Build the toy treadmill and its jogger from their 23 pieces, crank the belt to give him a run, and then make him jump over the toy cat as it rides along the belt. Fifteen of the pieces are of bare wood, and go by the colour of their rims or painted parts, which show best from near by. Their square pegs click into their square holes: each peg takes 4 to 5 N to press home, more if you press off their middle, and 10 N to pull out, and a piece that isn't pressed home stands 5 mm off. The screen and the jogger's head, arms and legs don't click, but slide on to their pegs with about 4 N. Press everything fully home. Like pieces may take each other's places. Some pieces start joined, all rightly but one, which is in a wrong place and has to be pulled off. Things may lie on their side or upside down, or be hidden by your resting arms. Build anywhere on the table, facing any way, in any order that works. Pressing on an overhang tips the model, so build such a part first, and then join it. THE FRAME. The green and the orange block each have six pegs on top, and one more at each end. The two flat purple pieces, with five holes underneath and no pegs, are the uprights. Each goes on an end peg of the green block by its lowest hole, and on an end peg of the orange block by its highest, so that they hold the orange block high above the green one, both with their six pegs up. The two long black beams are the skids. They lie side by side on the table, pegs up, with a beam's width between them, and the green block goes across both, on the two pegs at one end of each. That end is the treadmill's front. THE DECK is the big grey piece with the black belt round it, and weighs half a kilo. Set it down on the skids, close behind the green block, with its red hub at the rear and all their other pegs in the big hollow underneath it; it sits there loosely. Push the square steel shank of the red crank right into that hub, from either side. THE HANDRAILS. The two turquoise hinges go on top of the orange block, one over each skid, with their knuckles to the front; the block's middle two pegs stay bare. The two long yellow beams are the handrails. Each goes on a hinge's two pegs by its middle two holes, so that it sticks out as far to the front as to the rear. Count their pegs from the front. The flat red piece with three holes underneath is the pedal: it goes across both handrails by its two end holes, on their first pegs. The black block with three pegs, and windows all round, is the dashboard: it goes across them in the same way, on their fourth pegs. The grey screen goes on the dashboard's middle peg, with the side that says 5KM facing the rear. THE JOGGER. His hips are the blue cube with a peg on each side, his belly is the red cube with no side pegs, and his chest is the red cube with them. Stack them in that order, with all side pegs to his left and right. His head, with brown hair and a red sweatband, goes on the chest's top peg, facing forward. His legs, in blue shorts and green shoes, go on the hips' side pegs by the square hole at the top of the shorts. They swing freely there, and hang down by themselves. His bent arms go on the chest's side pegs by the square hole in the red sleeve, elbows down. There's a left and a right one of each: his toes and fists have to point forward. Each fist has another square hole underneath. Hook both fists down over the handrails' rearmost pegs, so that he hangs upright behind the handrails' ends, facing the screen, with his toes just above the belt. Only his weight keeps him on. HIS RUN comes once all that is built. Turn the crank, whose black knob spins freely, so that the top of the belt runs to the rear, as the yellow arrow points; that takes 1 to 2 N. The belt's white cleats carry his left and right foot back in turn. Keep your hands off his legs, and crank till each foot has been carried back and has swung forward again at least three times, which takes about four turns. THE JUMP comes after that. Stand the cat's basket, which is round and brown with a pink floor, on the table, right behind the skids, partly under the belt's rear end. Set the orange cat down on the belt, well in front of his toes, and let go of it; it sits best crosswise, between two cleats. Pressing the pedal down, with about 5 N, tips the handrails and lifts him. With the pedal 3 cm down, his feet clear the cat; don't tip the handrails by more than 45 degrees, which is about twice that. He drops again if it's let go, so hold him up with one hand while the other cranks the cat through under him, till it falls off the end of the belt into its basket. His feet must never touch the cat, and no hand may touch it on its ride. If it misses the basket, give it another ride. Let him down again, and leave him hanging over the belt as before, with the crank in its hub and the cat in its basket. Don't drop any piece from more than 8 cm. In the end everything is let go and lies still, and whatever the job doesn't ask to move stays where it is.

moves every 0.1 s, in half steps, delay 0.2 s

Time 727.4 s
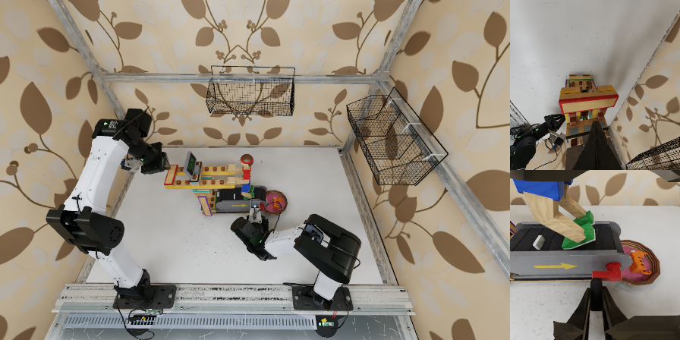C551 R496701349499550587600500500016 L417649368519594527486475596000

hold
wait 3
R498500499499498502518
R498500499499498502518
R498500499499498502515
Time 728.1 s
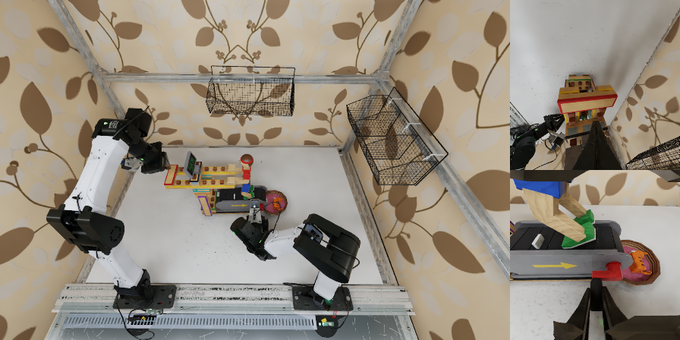C551 R496702349500550587600500501017 L417649368519594528486475596000

R503508495
R506512492
R506512492
R506512492
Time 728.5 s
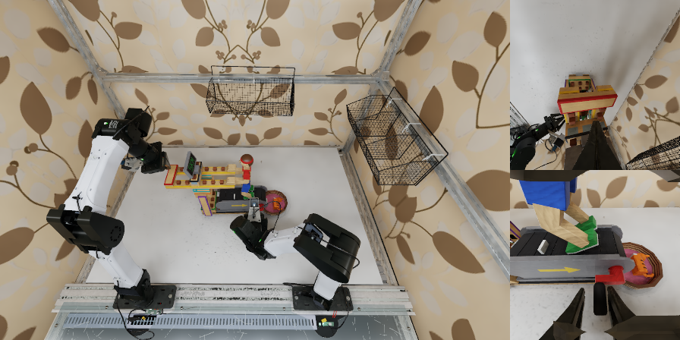C551 R495700350498549587600502501033 L417649368519594528486475596000

R506512492
R506512492
R507512493
R507512493
R507510493
R507510493
R507510493
R510510493
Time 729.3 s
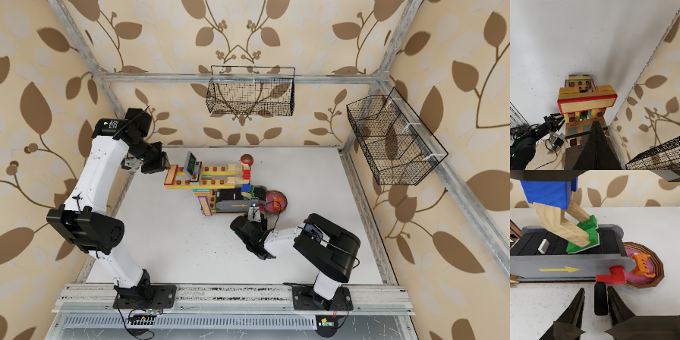C551 R495700350498549587600502501033 L417649368519594528486475596000

R509510491
R509510491
R510510493
R509510494
R510510493
R509510491
R509510491
R510510493
R510510493
R507510493
R510510493
R510510493
R509510491
R509510491
R510510493
R509510494
R509500474 L500474500506500499500
R508488454 L502448501510500500500
R513474433 L490452493514510505500
R515462420 L477472481512522511500
R518456434500506497500 L458504463511542523500
R523458450499508494500 L442508454517558532500
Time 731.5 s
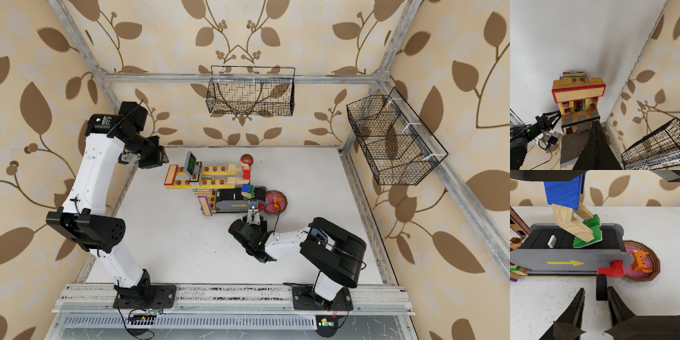C551 R493696343495550587600503504033 L417642369519592533489468594000

R526428467502510494500 L433506450522570538500
R521392471504508498500 L434502455528578540500
R521410478504506498500 L439510459527582544500
R524450483502506494500 L441518458526584546500
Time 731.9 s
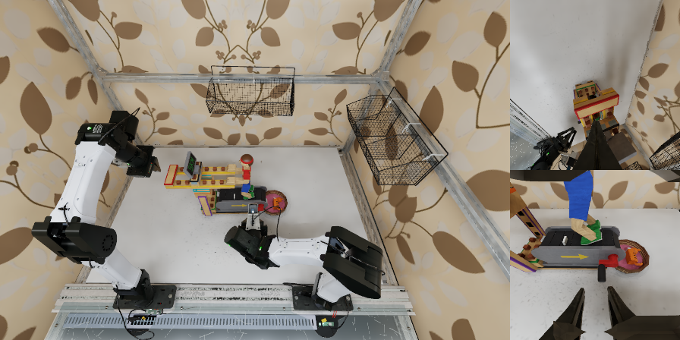C551 R493689338495550586600503504033 L409646362516594531515466593000

R529498486499506487500 L444524458525586547500
R525512489498504486500 L444526458525586547500
R519506491501504491500 L447530457522586548500
R513504492502504494500 L449532458521586549500
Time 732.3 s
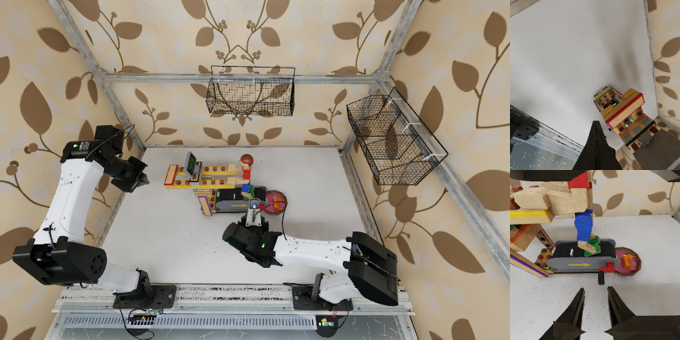C551 R494679336496550587600505502033 L399652352510594534559467574000

R512502494502504494500 L454538458518586550540
R512502494502504494500 L455542456517586552540
R512502494502504494500 L458546455514586552525
R510500493503502495500 L460548457514586552500
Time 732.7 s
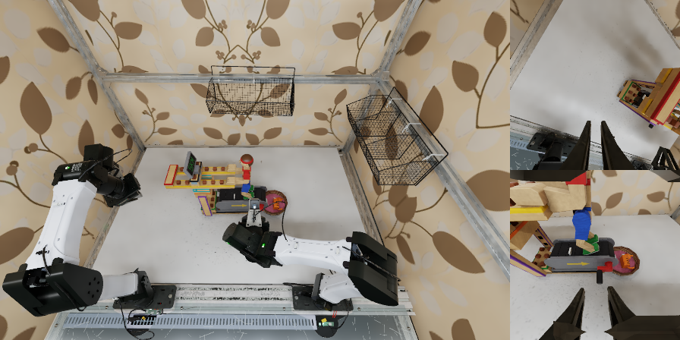C551 R494680336496550587600504502033 L392660342505594535588479544039

R509500494 L472530477514564539500
R509500494 L482508497513542526500
R509500494 L490492515514524515500
R509500494 L491492516511512508500
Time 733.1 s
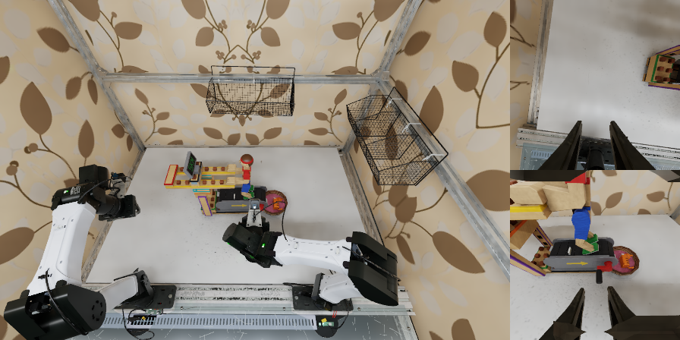C551 R495680336496550586600504502033 L388667335500593536599495515040

R509500494 L493494510508508506500
R511502495 L494496508509504504500
R511502495 L494496508508502503500
R510502497 L494496508508502503500
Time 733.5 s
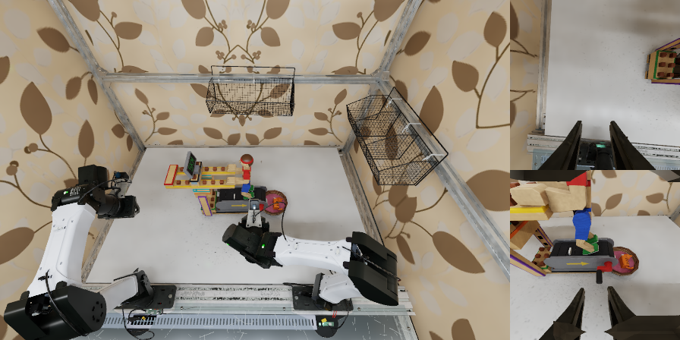C551 R494679336497549587600503502033 L388667335499593537600498508040

R507502497 L495496507508502503500
R507502497 L495496507508502503500
R507502497 L495496507508502503500
R507502497 L495496507508500503500
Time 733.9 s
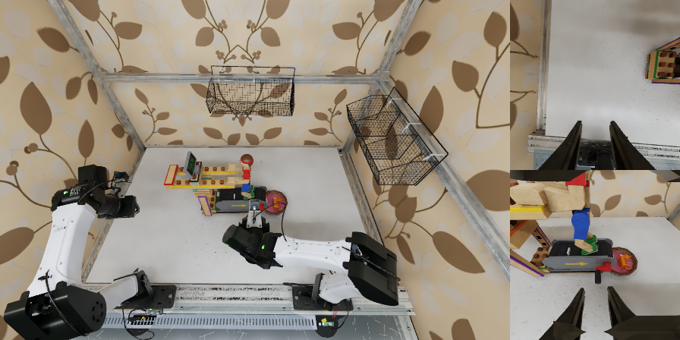C551 R495679336497548587600502502033 L388667336499593538600499508040

R507502497 L495496507508500503500
R507502497 L495496507508500503500
R504502498 L497496508509502501500
L497496508509502501500
L498496506507502500500
L498496503507500500500
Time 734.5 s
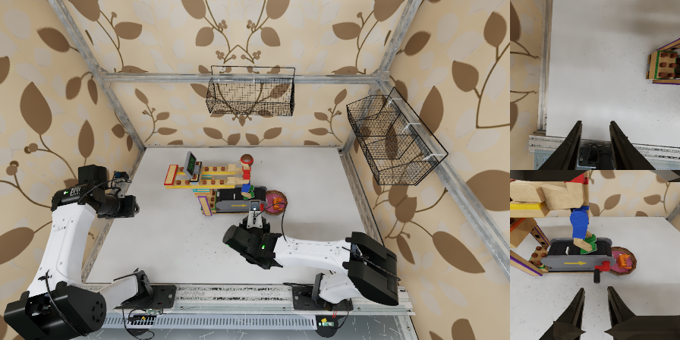C551 R496680336498549587600502501033 L387667336498592538600499508040

L499498502
L500498503
hold
L499496504
L500496503
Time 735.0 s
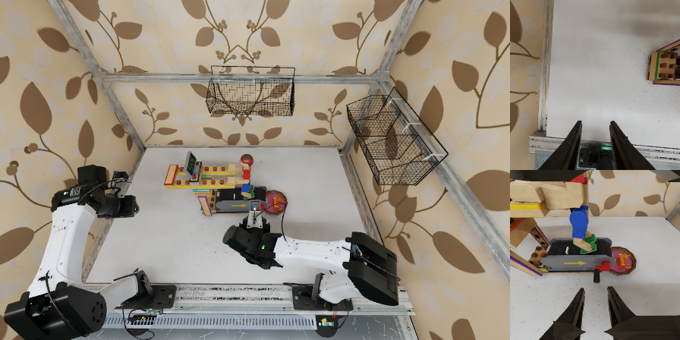C551 R496680336498549587600502501033 L387667336498592539600499508040

L500496503
L500496503
L500496503
L500496503
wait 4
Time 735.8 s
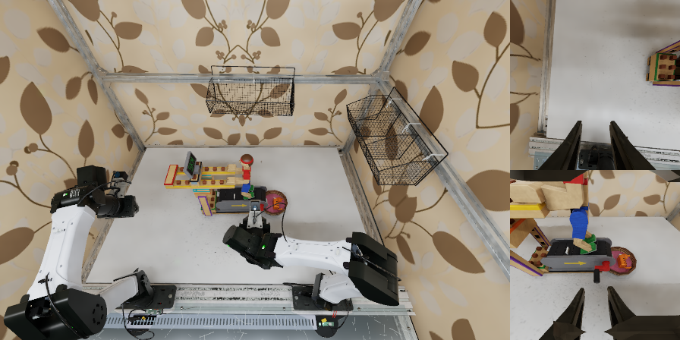C551 R496680336498549587600502501033 L387666336497591540600500508040

hold
hold
hold
hold
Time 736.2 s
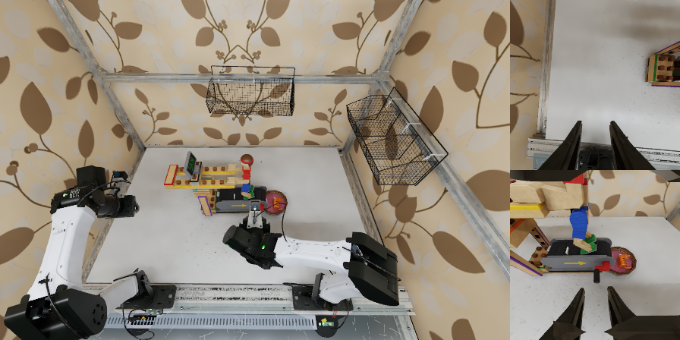C551 R496680336498549587600502501033 L387666337498591541600499508040

done
